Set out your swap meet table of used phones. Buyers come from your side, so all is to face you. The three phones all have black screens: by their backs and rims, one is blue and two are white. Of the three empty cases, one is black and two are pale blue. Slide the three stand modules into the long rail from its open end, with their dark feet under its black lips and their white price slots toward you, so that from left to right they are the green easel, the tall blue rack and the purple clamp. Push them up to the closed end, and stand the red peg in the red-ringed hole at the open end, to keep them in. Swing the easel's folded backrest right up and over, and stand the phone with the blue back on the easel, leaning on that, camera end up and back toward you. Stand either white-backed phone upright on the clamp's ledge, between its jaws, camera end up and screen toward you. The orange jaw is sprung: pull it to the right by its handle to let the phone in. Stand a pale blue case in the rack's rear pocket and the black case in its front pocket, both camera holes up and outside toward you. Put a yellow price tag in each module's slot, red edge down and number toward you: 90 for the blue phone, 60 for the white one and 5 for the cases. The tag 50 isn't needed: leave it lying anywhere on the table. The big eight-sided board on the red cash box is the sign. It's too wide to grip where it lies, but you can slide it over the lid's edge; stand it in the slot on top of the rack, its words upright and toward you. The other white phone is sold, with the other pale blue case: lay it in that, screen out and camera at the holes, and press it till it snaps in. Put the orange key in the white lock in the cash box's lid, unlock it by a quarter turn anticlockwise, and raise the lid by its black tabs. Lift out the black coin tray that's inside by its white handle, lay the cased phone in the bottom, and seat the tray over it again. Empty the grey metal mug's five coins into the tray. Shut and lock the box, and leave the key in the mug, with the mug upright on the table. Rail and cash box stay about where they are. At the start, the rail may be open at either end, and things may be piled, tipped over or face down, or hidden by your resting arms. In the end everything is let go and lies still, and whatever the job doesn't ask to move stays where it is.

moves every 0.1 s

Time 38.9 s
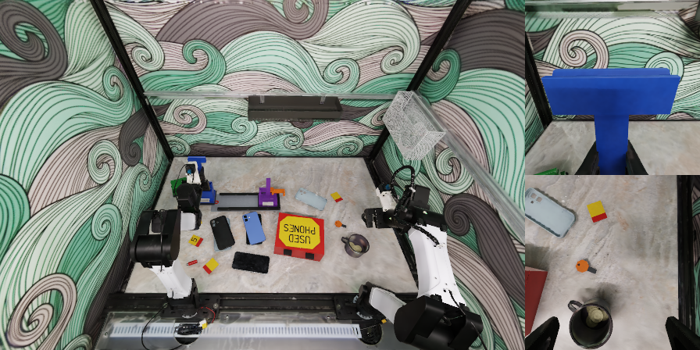C550 R604678351498585553600499506094 L432673405499497600600501501022

L502526499494500500490
L502524499494500500490
L502522499495500500490
L502519500495500500490
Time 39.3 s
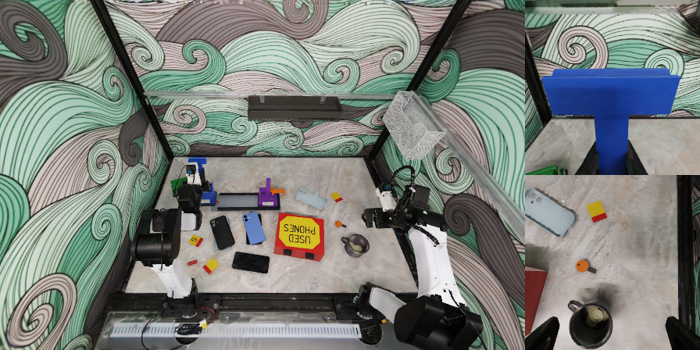C550 R604678351498585553600499506094 L432675405499498600600501501022

L502519499496500500490
L502519499495500500490
L502519499495500500490
L501517500495500500490
L500512500497500500490
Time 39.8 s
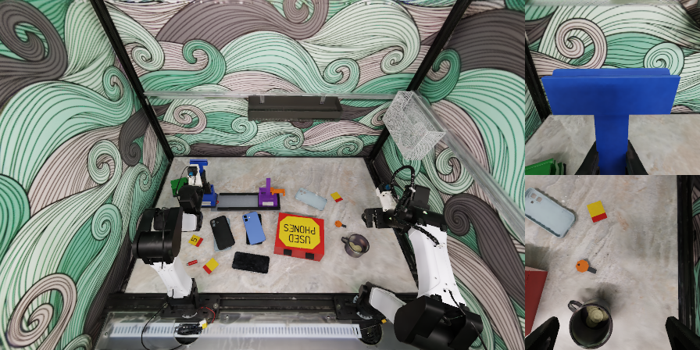C550 R604678351498585553600499506094 L433678405499501600600501501022

L499506500
L499503500
hold
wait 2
L503500500500499500490
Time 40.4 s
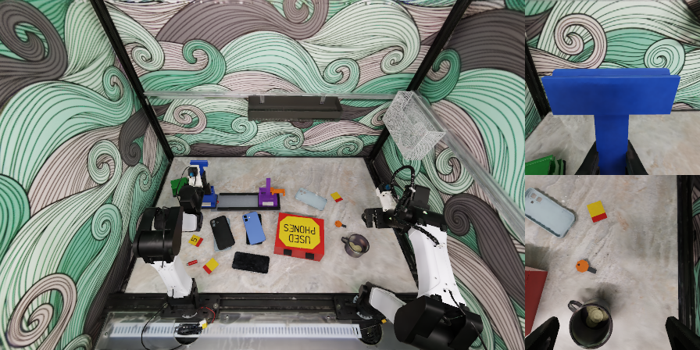C550 R604678351498585553600499506094 L433679405499502600600500501022

L506500500500498499490
L511500500
L513500500
L509501500
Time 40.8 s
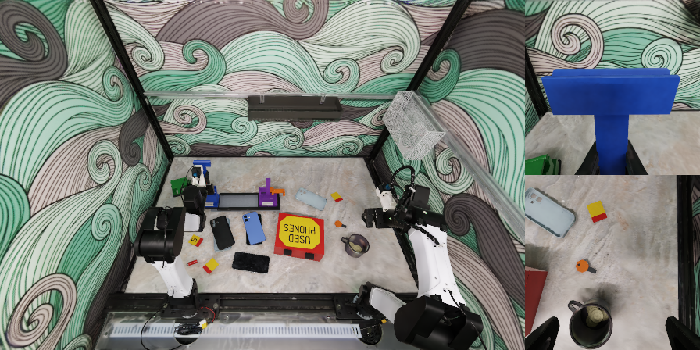C550 R604678351498585553600499506094 L436679405498502600600501502022

L506500500
L507499500
L509499500
L510499500
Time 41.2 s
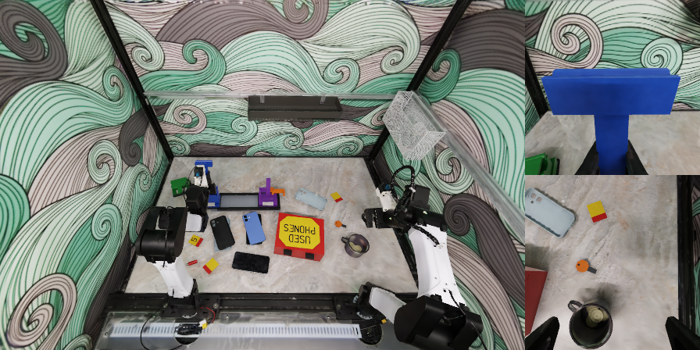C550 R604678351498585553600499506094 L438680405497502600600502503022

L511499500500502498490
L510499501
L507500501
L506500501
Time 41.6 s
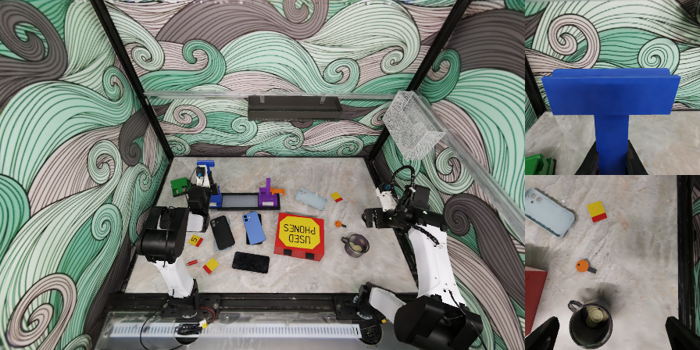C550 R604678351498585553600499506094 L440679405497502600600502503022

L505500501
L504500501
L504500501
L504500501
L503500501
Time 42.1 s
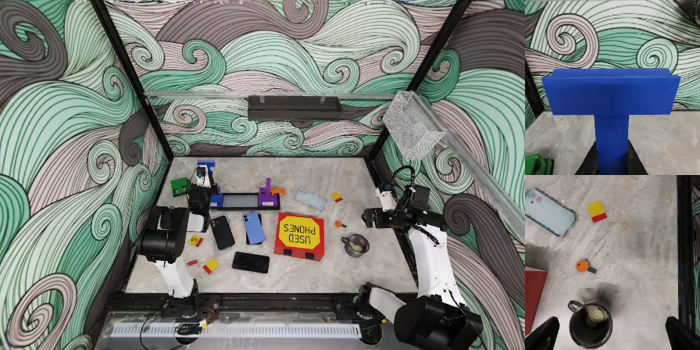C550 R604678351498585553600499506094 L440680405498502600600501502022

L502499501
hold
hold
hold
L501499501500501500514
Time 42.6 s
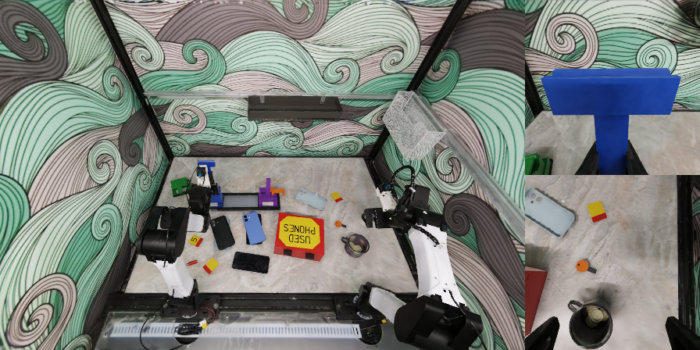C550 R604678351498585553600499506094 L440680405498502600600500502022

L501499501500501500512
L501499501500500500511
L499509499496500501500
L498516497494499502500
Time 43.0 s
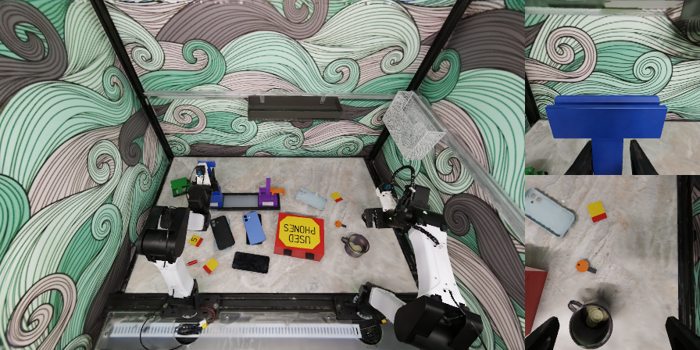C550 R604678351498585553600499506094 L441675406499496600600498501033

L498516497494499502500
L498516498494499501500
L498515497494499501500
L498513497495499501500
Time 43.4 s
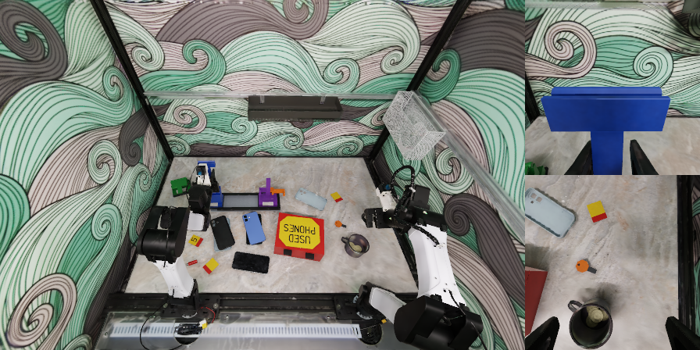C550 R604678351498585553600499506094 L441678406499500600600499501033

L498509498497499501500
L498503499
L498499500
L498499500
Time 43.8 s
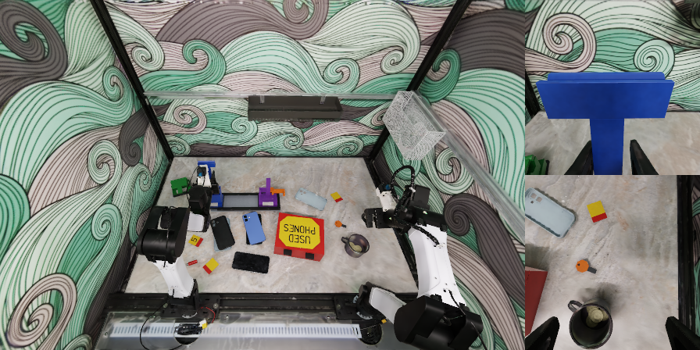C550 R604678351498585553600499506094 L441679405499502600600499501033

hold
L500496487498500501500
L501492473496501502500
L501496460491504506500
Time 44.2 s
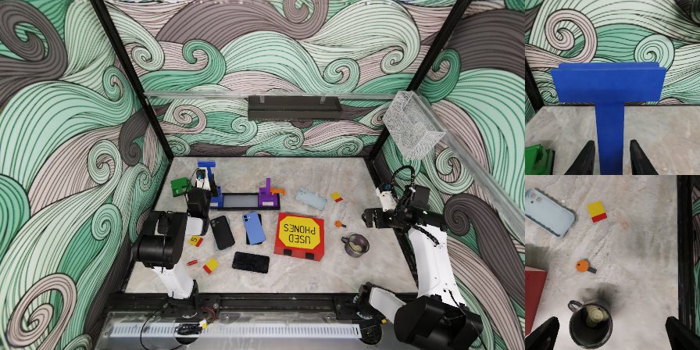C550 R604678351498585553600499506094 L441679400499505600600501501033

L501500455488508509500
L503513451483513511500
L504526447478516513500
L506530447477519511500
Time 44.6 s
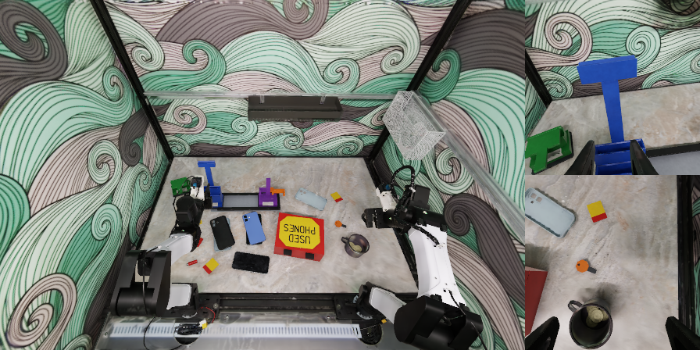C550 R604678351498585553600499506094 L440676383506515599599511492033

L508530449477521509500
L509530455477523507500
L510530459476525506500
L510527465476526506495
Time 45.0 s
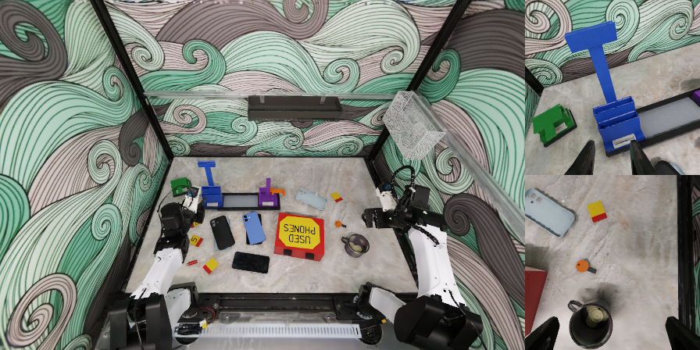C550 R604678351498585553600499506094 L438680370519533592595518474032

L509517470479527505495
L508506476482527504494
L507503478483527504500
L509499484486528502495
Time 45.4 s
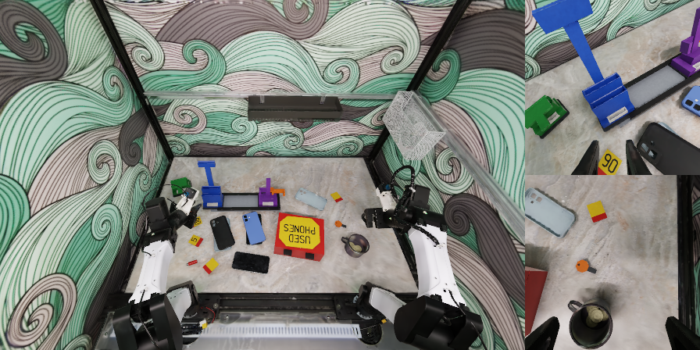C550 R604678351498585553600499506094 L435681365533549581586519453025

L510495488488529500500
L507492495498530492491
L502490500506529484493
L495505509508526480491
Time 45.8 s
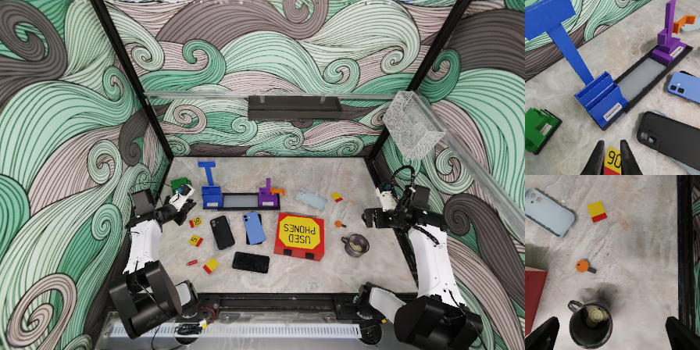C550 R604678351498585553600499506094 L431681366551551569574515434015

L493515518508523480494
L493525530508518483495
L494531536508514486500
L496529534507509489500
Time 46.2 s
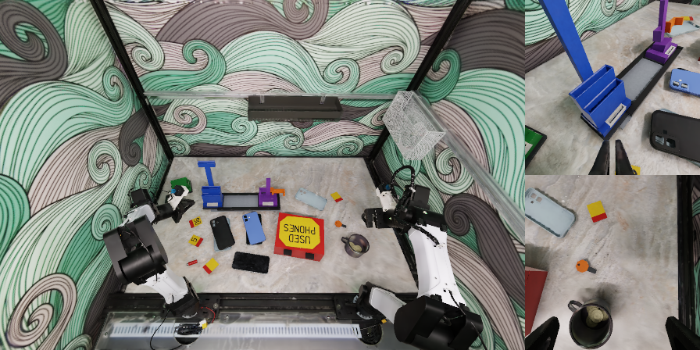C550 R604678351498585553600499506094 L427694375567542561565506425007

L496525533506506490500
L498517526505505491500
L501513522503505491500
L503512519502504490500
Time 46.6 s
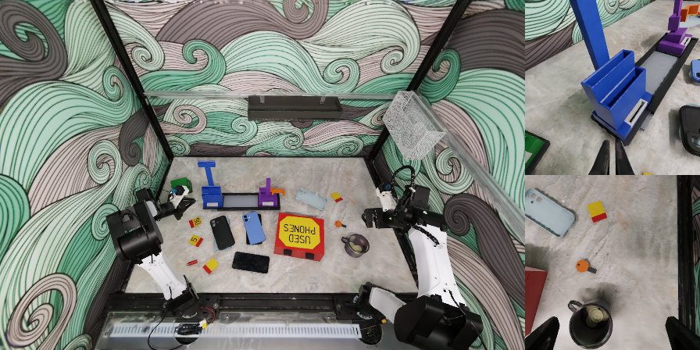C550 R604678351498585553600499506094 L424703383569539561563508423007

L504514517501504489500
L504516516500504489500
L504517516499504489500
L504514514499504489493
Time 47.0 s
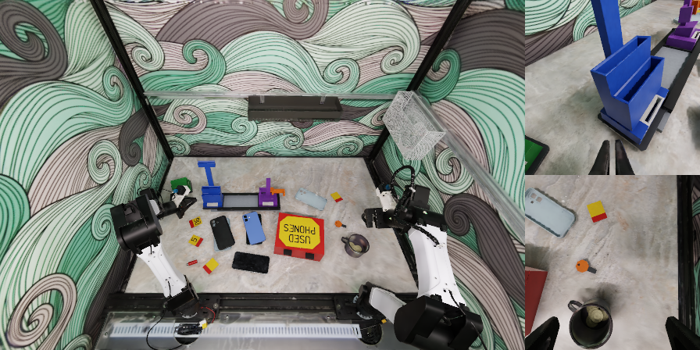C550 R604678351498585553600499506094 L423709389571537560562507422004

L505512512498504490493
L505506507498503490500
L506502503498503491500
L507499500498503491500
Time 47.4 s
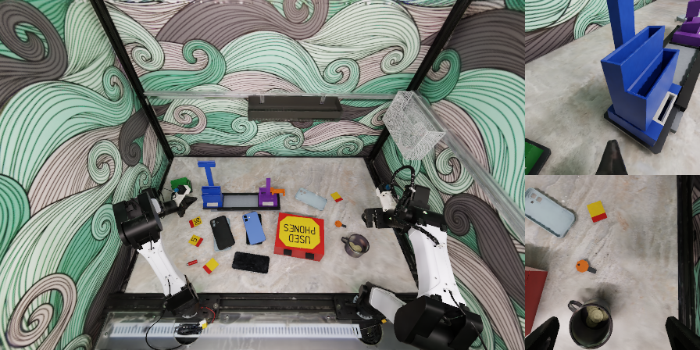C550 R604678351498585553600499506094 L422712391572536560562507422000

L508499499498503491500
L508500498497503491500
L508500498497503490500
L507500497497502491500
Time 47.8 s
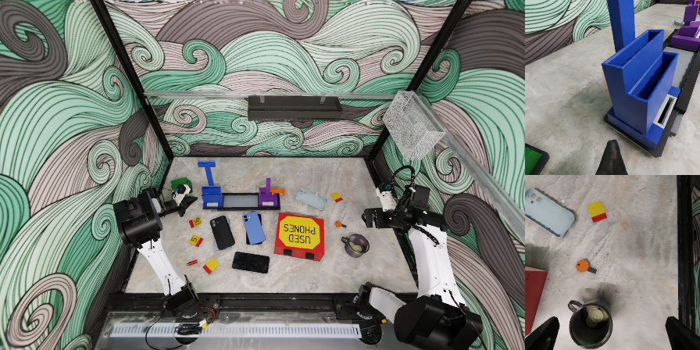C550 R604678351498585553600499506094 L423712392574533559561505421000

L506500497498502494500
L504499498498501496500
L502499498
hold
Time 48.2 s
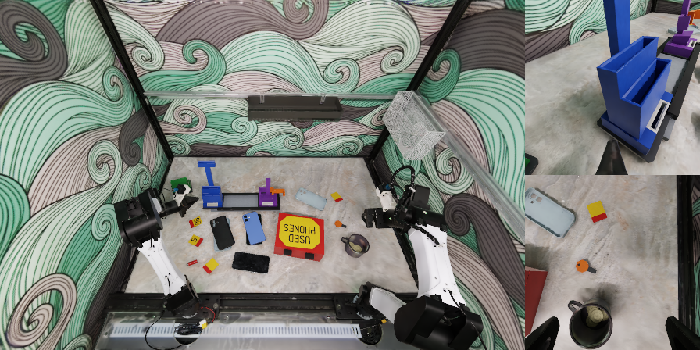C550 R604678351498585553600499506094 L425712391576531557560500420000

hold
hold
hold
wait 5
L504499505502499502500
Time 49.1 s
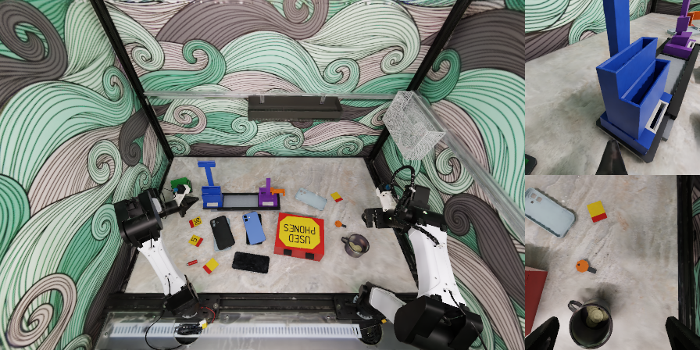C550 R604678351498585553600499506094 L425711391576530557560500420000

L508496509504498502500
L514497507503498502500
L519497504502498502500
L519494504502498503500
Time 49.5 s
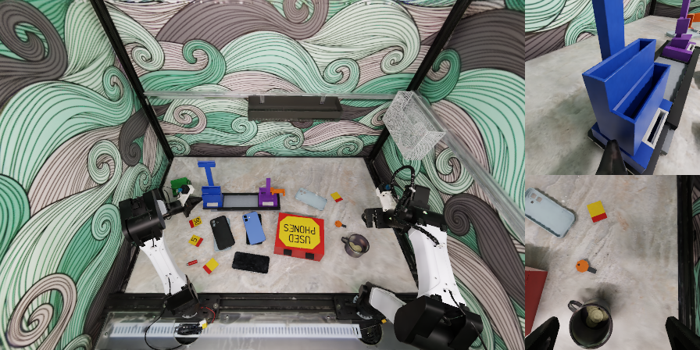C550 R604678351498585553600499506094 L430713392577529557560498420000

L517491505504497504500
L519489506504498505500
L521489506504498504500
L523488506504498504500
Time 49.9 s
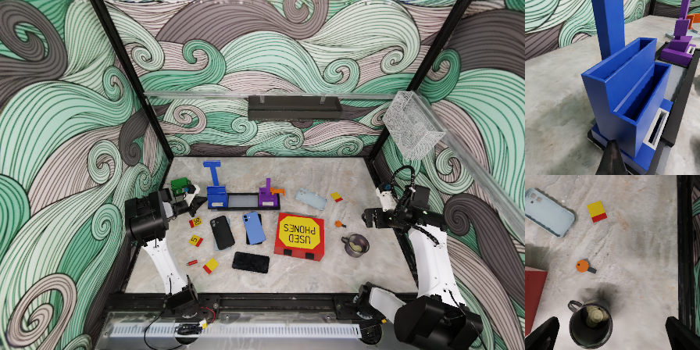C550 R604678351498585553600499506094 L436713392577529557560498420000

L523489505504497504500
L524489505504496504500
L524488506505496504500
L526488506505496503500
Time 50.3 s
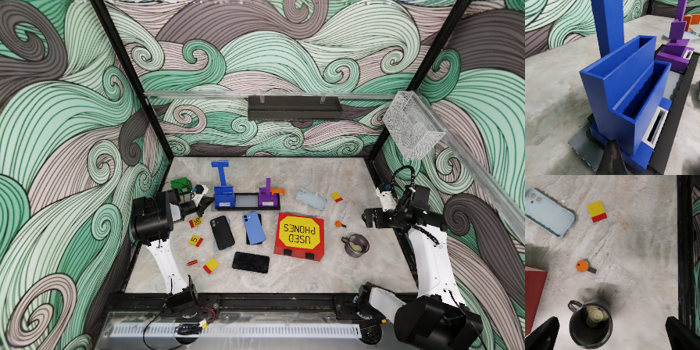C550 R604678351498585553600499506094 L445714392577530557560498420000

L528487507505496503500
L530487506505496503500
L531487505505496503500
L531487504505497503500
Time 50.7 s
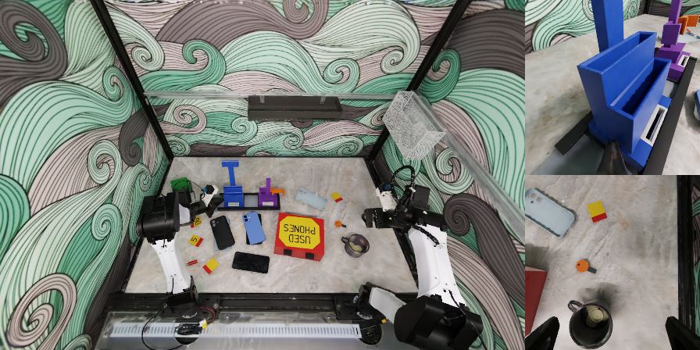C550 R604678351498585553600499506094 L456714392577531556560497420000

L529487505505497502500
L519487505505496502500
L516487505506496502500
L514487505506496502500
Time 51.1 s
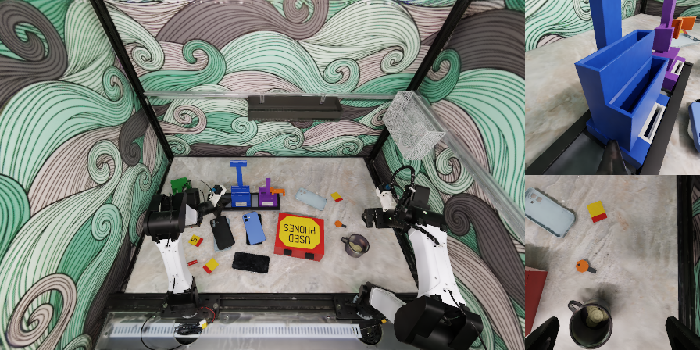C550 R604678351498585553600499506094 L463715391577532555559496420000

L515487505506496502500
L514487504506497502500
L511488503506497502500
L509488503506497502500
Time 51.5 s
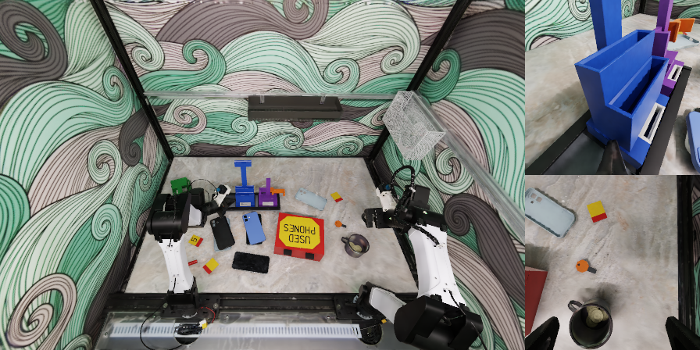C550 R604678351498585553600499506094 L468715391577532555559496419000

L508489503506497502500
L509489502506498502500
L509489502506498502500
L508489502506498501500
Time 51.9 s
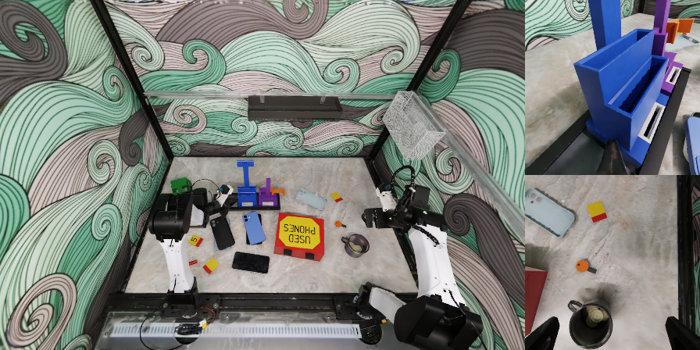C550 R604678351498585553600499506094 L470715391577533555559496419000

L505489502506498501500
L503489501506498501500
L503489501506499501500
L504489501506499501500
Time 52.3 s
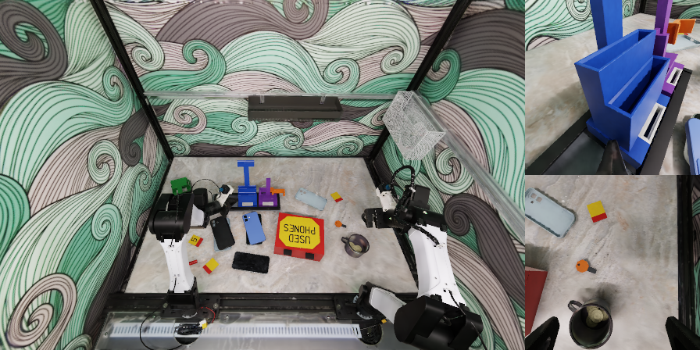C550 R604678351498585553600499506094 L470715392577533555560496420000

L503489501506499501500
L503489501505499501500
L503489501504500501500
L503490501504501500500
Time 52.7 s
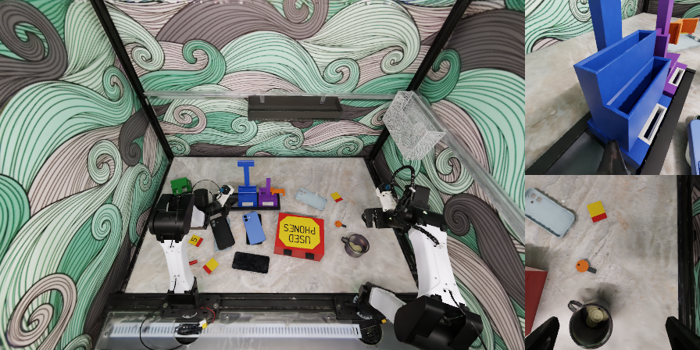C550 R604678351498585553600499506094 L470714392575533558562498421000

L503491501503501500500
L503494501
L503495500
L503496500
